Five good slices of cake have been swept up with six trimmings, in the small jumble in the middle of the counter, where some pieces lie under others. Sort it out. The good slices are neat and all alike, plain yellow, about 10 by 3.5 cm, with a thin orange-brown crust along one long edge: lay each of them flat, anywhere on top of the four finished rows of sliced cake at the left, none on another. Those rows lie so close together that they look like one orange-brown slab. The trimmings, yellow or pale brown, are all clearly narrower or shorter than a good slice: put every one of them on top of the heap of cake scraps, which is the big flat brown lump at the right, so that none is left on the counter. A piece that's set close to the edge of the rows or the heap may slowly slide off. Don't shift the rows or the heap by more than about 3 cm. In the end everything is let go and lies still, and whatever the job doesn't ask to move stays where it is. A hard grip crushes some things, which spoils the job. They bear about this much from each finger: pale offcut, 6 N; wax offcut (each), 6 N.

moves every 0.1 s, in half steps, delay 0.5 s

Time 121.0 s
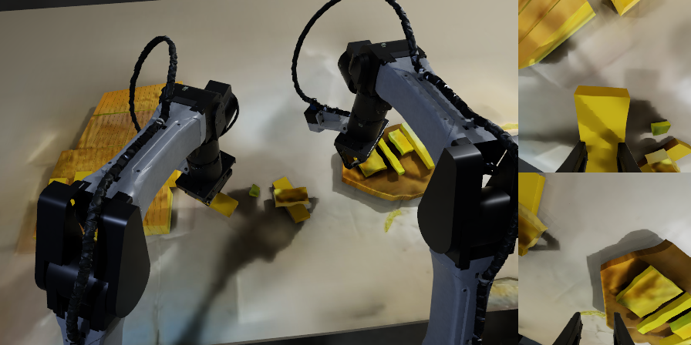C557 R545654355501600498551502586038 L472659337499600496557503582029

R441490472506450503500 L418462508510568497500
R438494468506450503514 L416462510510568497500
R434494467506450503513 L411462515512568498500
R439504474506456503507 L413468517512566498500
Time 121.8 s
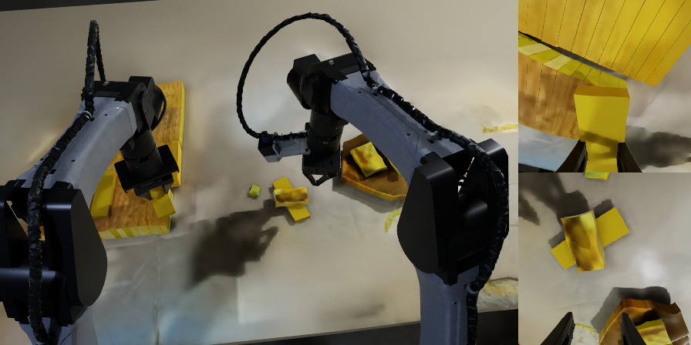C557 R526655347502600498504502600051 L446659339500600495592502539029

R492526497 L485502526510520499500
R494528499 L487510527510516499500
R494530499 L485512524508512499500
R494530497 L485510520508510499500
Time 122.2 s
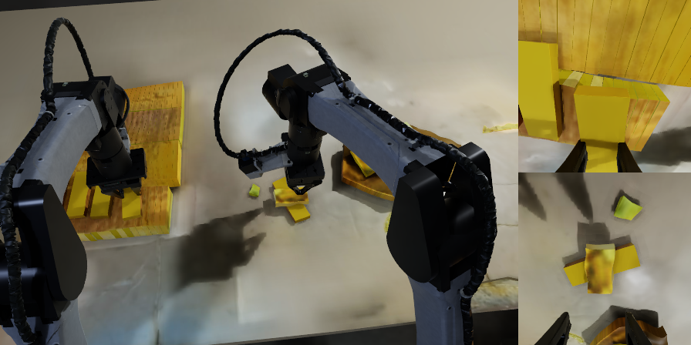C557 R518657345501600500488500599051 L435658339500600496598500518029

R494530497 L486510516506506499500
R497534496 L490510515506504499500
R497534496 L492512515506504499500
R497534494 L492512513506502499500
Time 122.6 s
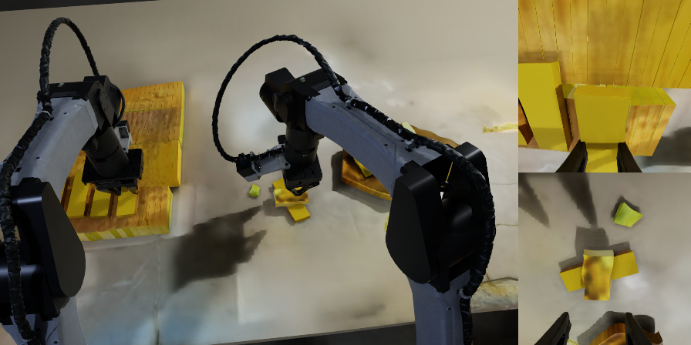C557 R518658346500600501486499599051 L434660341500600497599500511029

R497528494 L493506511506502499500
R497524492 L493500511506502499500
R499520492 L493496511506502499500
R499520490 L493494511506502499500
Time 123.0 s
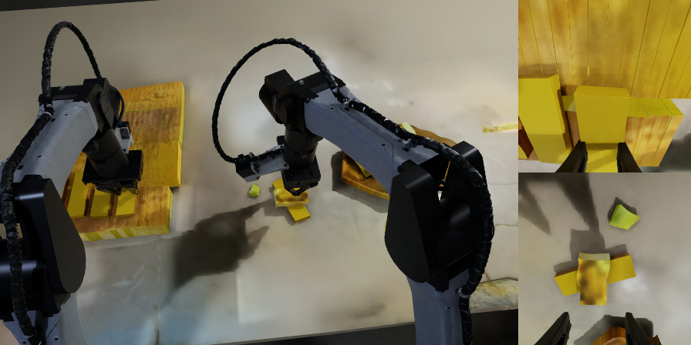C557 R517660346500600502486498599051 L433663342500600498600500508029

R499520490 L493496511506502499500
R499520490 L493494511506502499500
R499520490 L493494509
R499520490 L493496509
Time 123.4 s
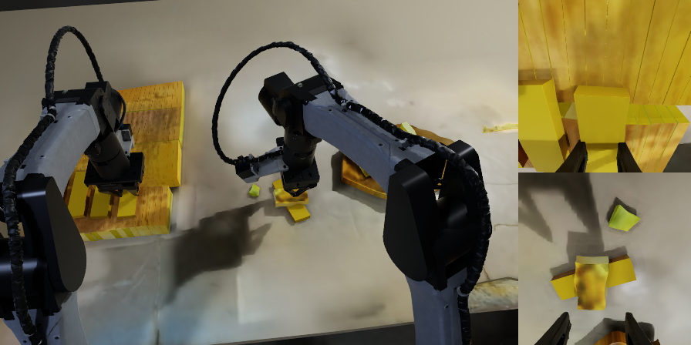C557 R517662347500600502486498599051 L433664342500600498600500508029

R499520490 L493496509
R499516492 L493494509
R497512494 L493494509
R497512494 L493494509
R497512494 L493494509
R497512494 L493494509
R497512494 L493494509
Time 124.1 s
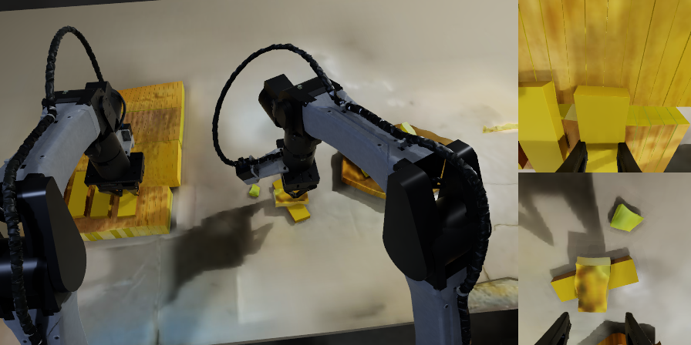C557 R517663346500600502486498599051 L433664342500600498600500508029

R497510492 L493494509
R497510492 L495494507
R499506494 L495494507
R498504498 L495494507
R498504498 L495494507
R498504498 L495494507
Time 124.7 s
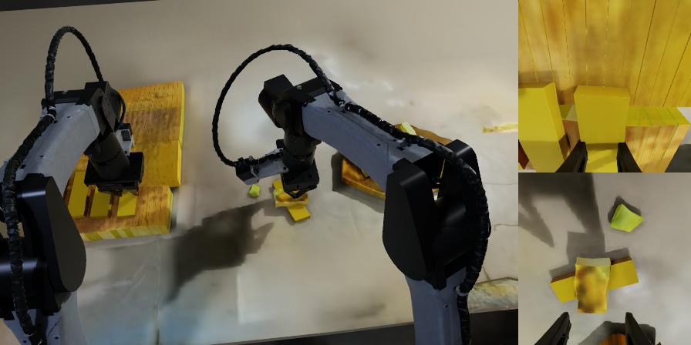C557 R517663346500600501486499599051 L433664343500600499600500508029

R498504498 L495494507
R498502498 L495494507
L497494508
L497494506
L499494504
L501494504
L501494504
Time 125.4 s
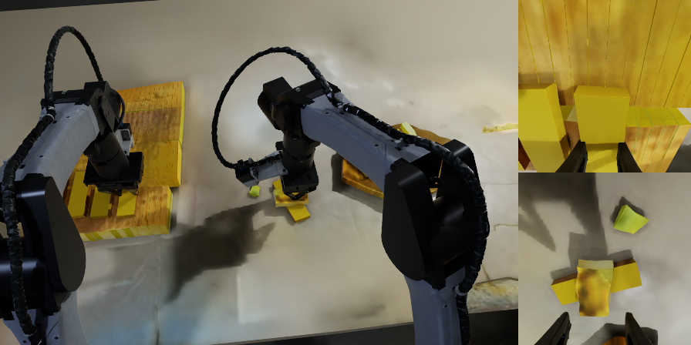C557 R517664346500600501486499599051 L433664343500600499600500508029

L502494502
R499502496 L502494502502500498516
R497504494 L502494502502500498516
R497506494 L502494502500500498510
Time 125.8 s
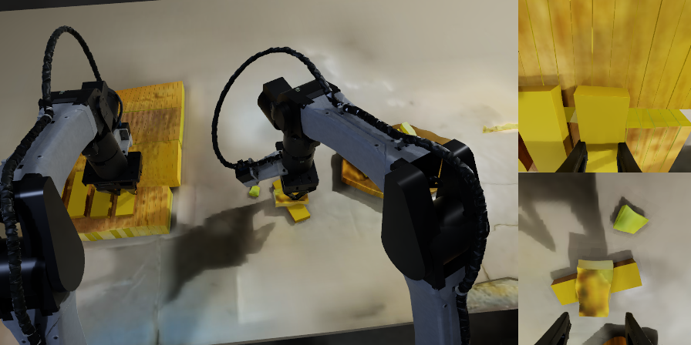C557 R517664346500600501485499599051 L432664343500600500600500507029

R495508493 L504494501
R495512495 L504494501
R496518499 L504494501
R496510503 L504494501
R497510506 L504494501
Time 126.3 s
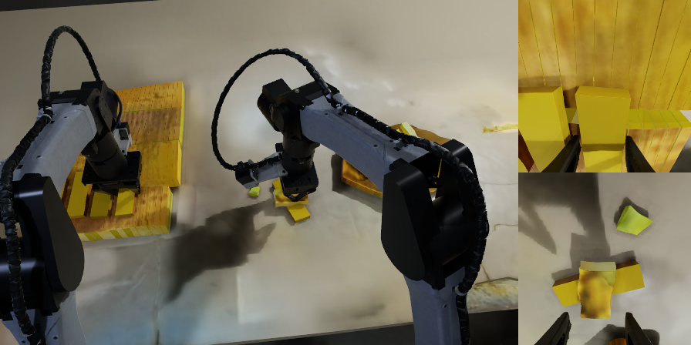C557 R517665345501600500485500599051 L432664343500600500600500508045

R497512506 L504494501
R498516502 L502494502
R498518502 L502496502
R498516504 L504498502
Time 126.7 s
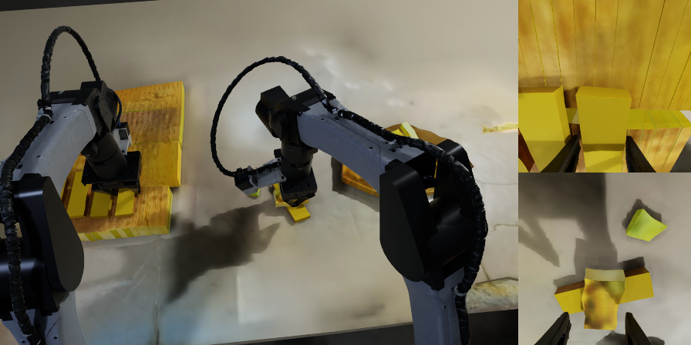C557 R517668344501600499484501599051 L432664343500600500600500508045

R498514504
R498510504
R498504504
R498500504
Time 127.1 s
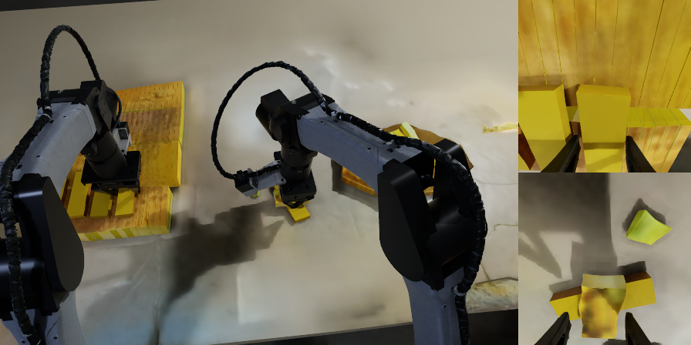C557 R517670344501600500484500599051 L432664343500600500600500508045

hold
hold
hold
hold
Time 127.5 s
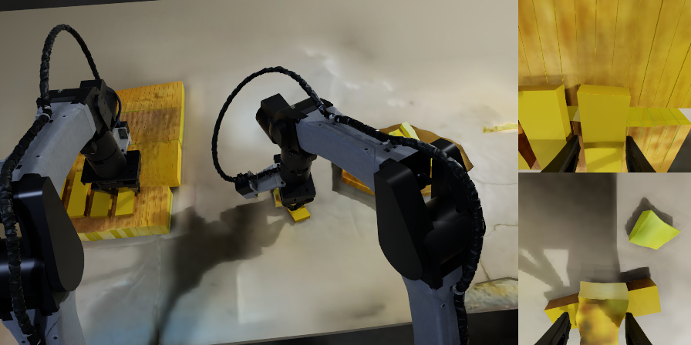C557 R517672344501600500484500599051 L432664343500600500600500508045

R500500502502500500479 L500496500
R500500502502500500479 L500492500
R500500500502500500487 L500486500
L500484500
R500486500 L502478498
R500470500 L504476497
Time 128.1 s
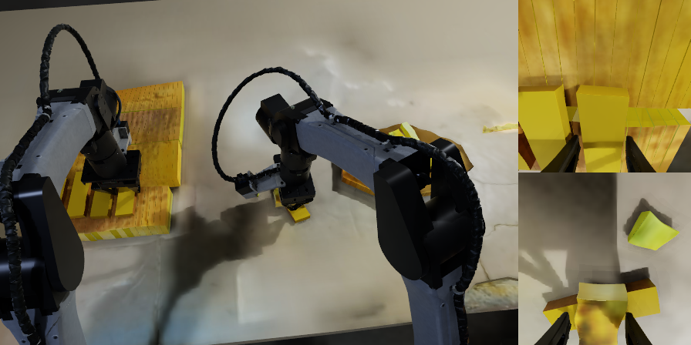C557 R517672344500600500484500599042 L432664344500600500600500508045

R500446500 L507470495
R502420500 L509468495
R519406508502508500500 L531468496
R541402511500518500500 L553472495500496500500
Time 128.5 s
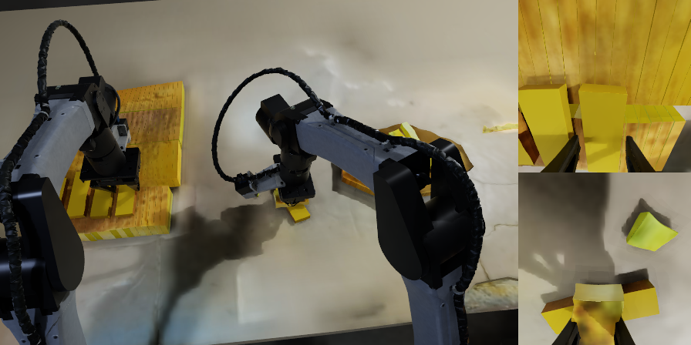C557 R516672344500600501484500599031 L432662344500600500600500508045

R550414506500520500500 L557480493
R571424513500528500500 L563482494500490500500
R581432514502532500500 L563480496502486500500
R584434521504534501500 L565480498504484501500
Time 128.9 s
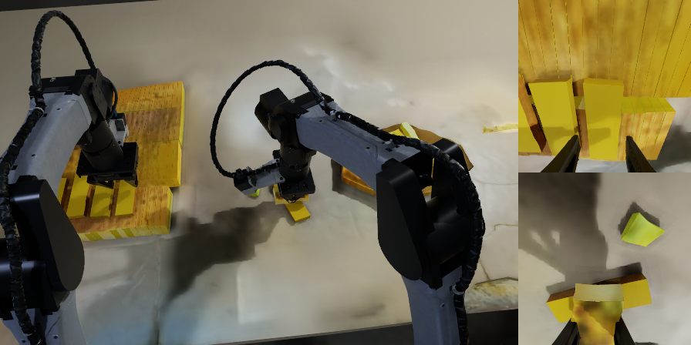C557 R516667345500600501484499599031 L432657345500600501600500507045

R588438525506538501500 L577480500504482499500
R587442527508540501500 L583480498506482499500
R576448524508536501500 L573480499506480499500
R574452523510536501500 L575484499504480499500
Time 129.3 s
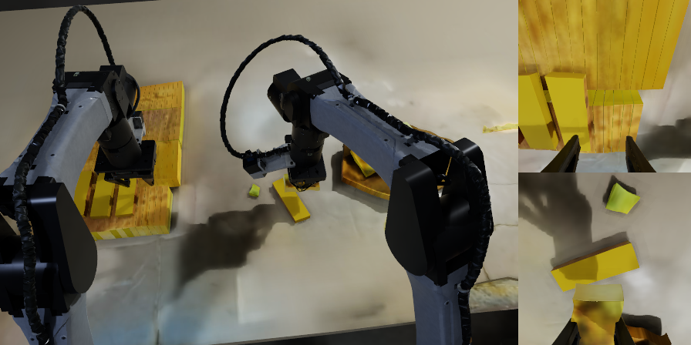C557 R524660348501600498496502600031 L443657344501600499600500508045

R573454525510538501500 L576484504506478499500
R566458522510534501500 L568486503504478499500
R569458525510538501500 L575496499502478500500
R571462525508538499500 L577502498498476500500
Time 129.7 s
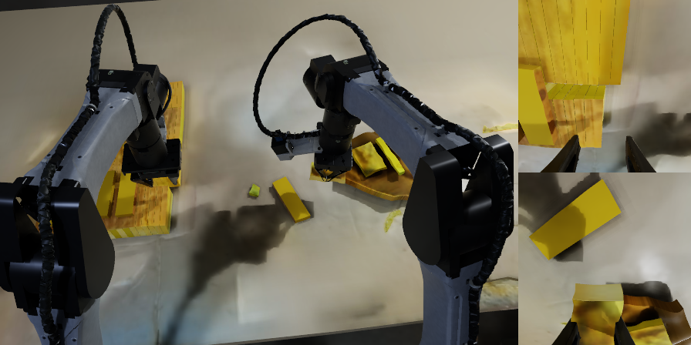C557 R538658352501600497516503599031 L456656343501600499599499512045

R563464524508536499500 L569504497498478500500
R569470525506538499500 L573502497500478500500
R574480523502540498500 L573500495500478500500
R568486519500536498500 L567500498500478500500
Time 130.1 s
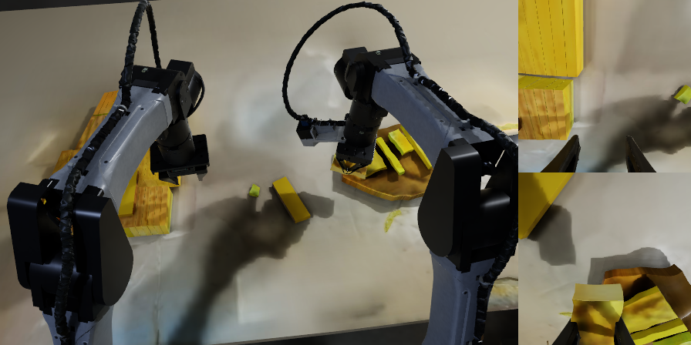C557 R548657355501600498533502594031 L468653344502600502598497518045

R572492519500538498500 L571502497500478502500
R574492517500540500500 L573504495498478502500
R566488518500536498500 L565504494498480502500
R574488521500538498500 L567508492498480502500
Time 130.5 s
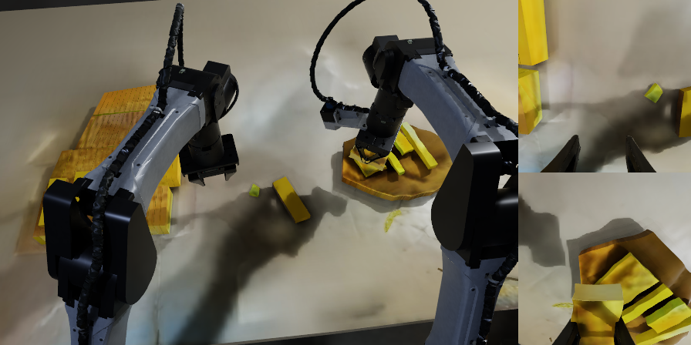C557 R557654359500600502548499588031 L480654344503600502597497524045

R578488522500540500500 L570510491498478502500
R572490519500536500500 L561510494500480502500
R578492518500538500500 L560514491500482500500
R581494516502538500500 L556518489500484500500
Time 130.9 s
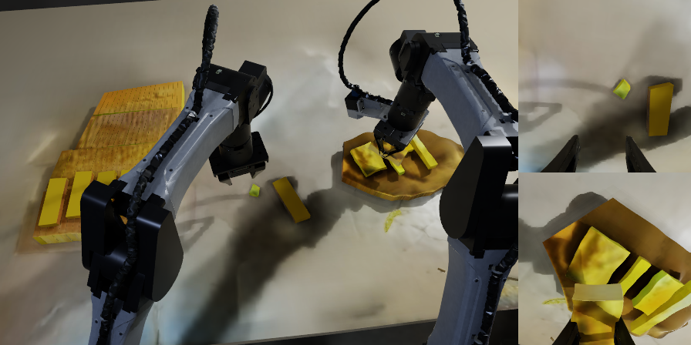C557 R569654364500600502566498575031 L495654345504600504595495531045

R578494518502536498500 L551518494502484498500
R580498518504534499500 L541528497502486500500
R574500517506530499500 L529536498500488502500
R567502514506526499500 L522536505500488502500
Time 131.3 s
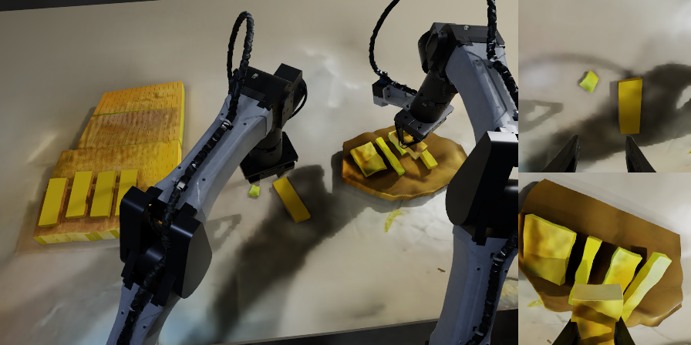C557 R581654368501600503578498562031 L507655345505600505593493536045

R547500508504520499500 L513530508502490502500
R531506508500514500500 L507528507502492502500
R520514503496510499500 L503524504499494504500
R516518502496508501500 L502526502499496504500
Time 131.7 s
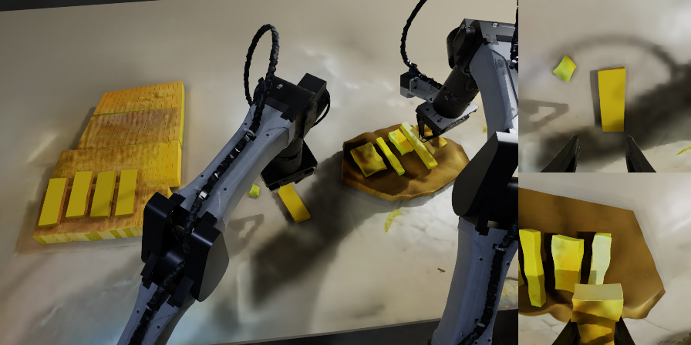C557 R593655372501600506588496548031 L514659343506600505591493540045

R513518496494506501500 L500528500497496506500
R512510498496506499500 L498524498497496506500
R510504499 L498524498
R510504497498504500500 L498520498
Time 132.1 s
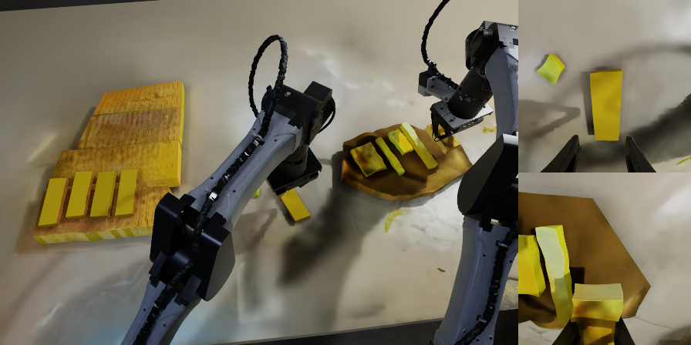C557 R599657374502600506591496541031 L516662344505600504590493542045

R511508495 L498518500
R510510497 L498520498
R510508497 L498516498
R512500502 L500506500
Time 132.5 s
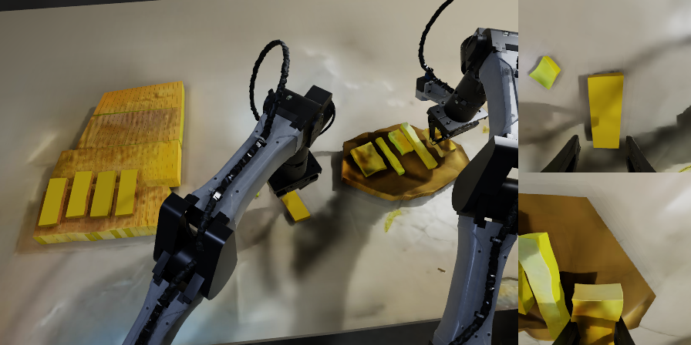C557 R599662374501600503592498539031 L516666344504600503590495543045

R512494503
R512494502
R512492502 L500496502
R512494500
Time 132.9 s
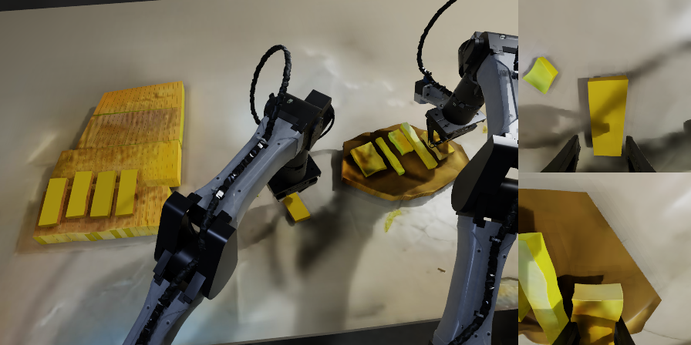C557 R599664373500600501592499539031 L515669344503600501590496543045

R512492500
R512492500
R512490500
R512490500
R512490500 L498496500
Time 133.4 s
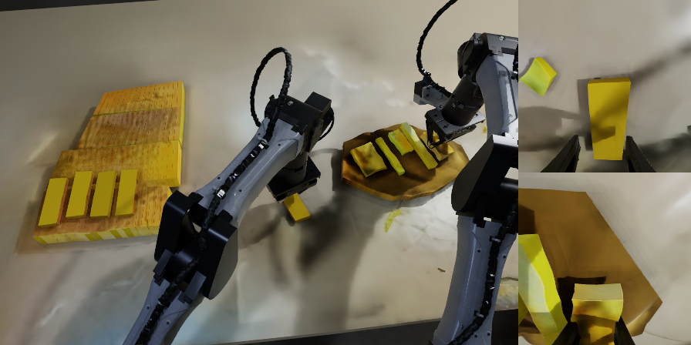C557 R599664374500600501592499539031 L516669344504600502590496544045

R512490500 L498492502
R512490500 L500490502
R512490500 L500490502
R512490500 L500490502
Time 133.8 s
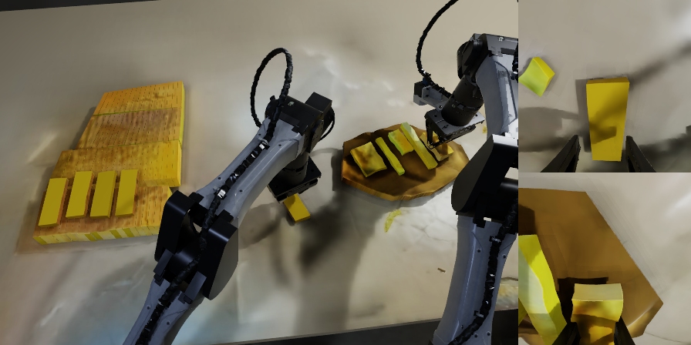C557 R599664374500600501592499539031 L516670344503600502590496544045

R512490500 L500490502
R512490500 L500490500
R512490500 L500490500
R512490500 L500490500
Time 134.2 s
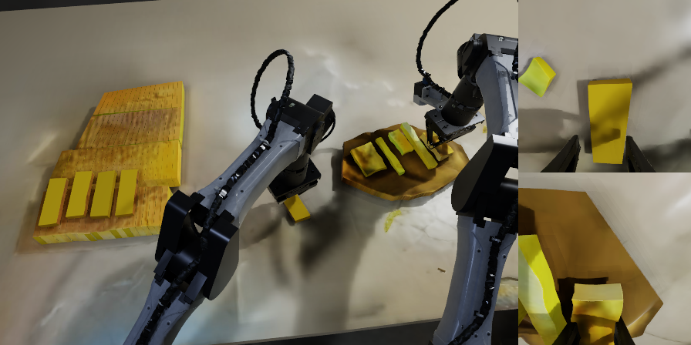C557 R599664374500600501592499539031 L516670344502600502589497545045

R510490499 L500488502
R508490501 L502488502
R506490501 L502488502
R506490501 L500488502
R504488501 L502488502
R504490501 L500488502
R504490501502502498517 L504490502
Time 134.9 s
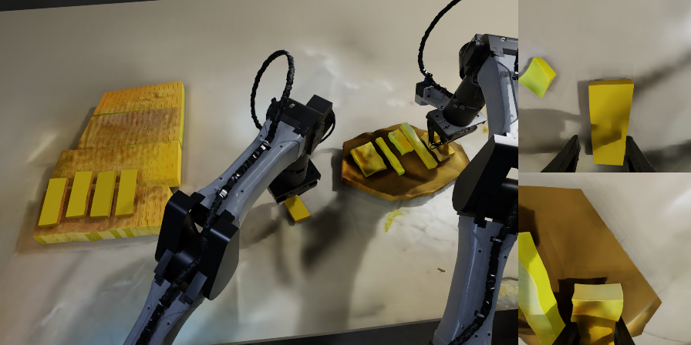C557 R600664374500600501592499539031 L516670344502600502589497545045

R504490501502502498517 L505490505
R504488501502502498510 L507492505
R504488501 L509496505
R504488501 L506512501500500500500
R504488501 L502526498
R504488501 L500534498
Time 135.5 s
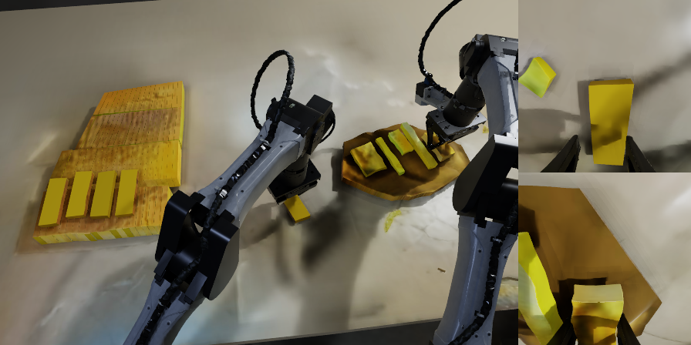C557 R600665374500600501592499538047 L516670344502600502589497545045

R504488501 L500532500
R504488501 L502526502
R504488501 L501518504
R504488501 L503508506
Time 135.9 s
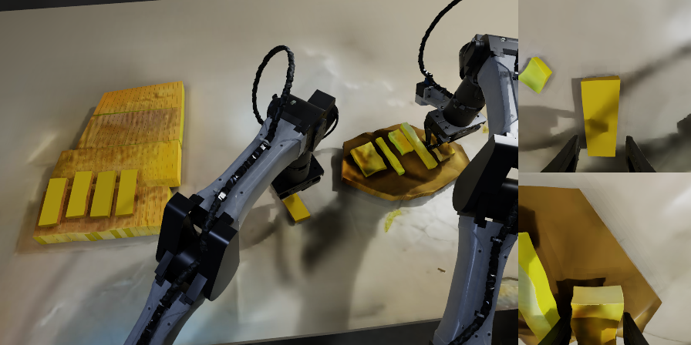C557 R600665374500600501592499538047 L517669345504600504589495544045

R504488501 L501506504
R504488501 L501504504
R504488501
R504488501 L501496504
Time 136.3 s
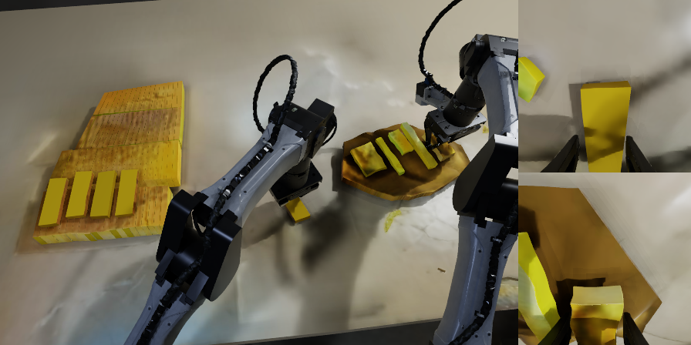C557 R600665374500600501592499538047 L517673344502600503589497545045

R504488501 L502496502
R504488501 L502496502
R504488501 L502496502
R504488502 L500496502
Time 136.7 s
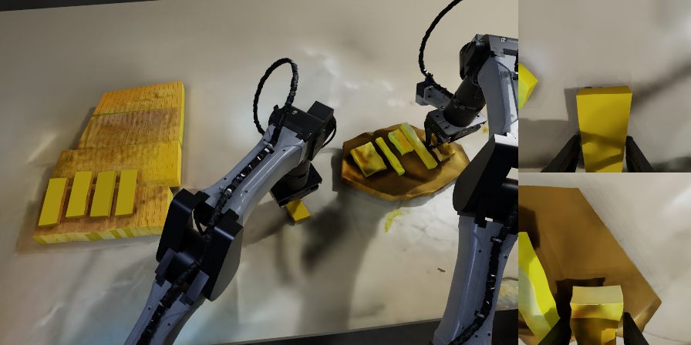C557 R600665374500600501592499538047 L517674344502600503589497545045

R504488501 L500496502
R502488500 L500496502
R502490500 L500496502
R502490500 L500496502
R502490500 L500496502
R502490500 L500496502
R502490500 L500496502
R502490500 L500496502
R502490500 L500496502
R502490500 L500496502
R502490500 L500496502
R502490500 L500496502
R502490500 L500496502
R502490500 L500496502
R502490500 L500496502
R502490500 L500496502
R502490500 L500496502
R502490500 L500496502
R504476501 L500496502500500498482
R504462501504500497500 L500496502500500498482
R488454497506500497500 L500496500500500498490
R470470482500502498500
R443472475498506500500 L500486500
R423466484500508500500 L500474500
R426472495502508500500 L500470500
